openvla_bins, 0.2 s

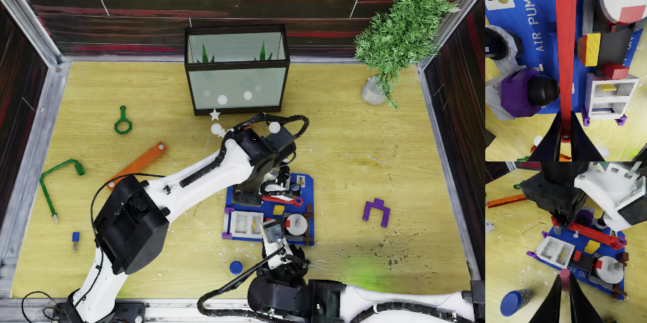R 56 182 767, -29 -46 84, 94 -32 15, 12. L 12 80 838, -3 40 92, -15 91 -40, 10. Camera 857, 1 -42 -91

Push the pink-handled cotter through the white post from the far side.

128 128 128 128 128 128 0 128 130 132 128 128 128 0
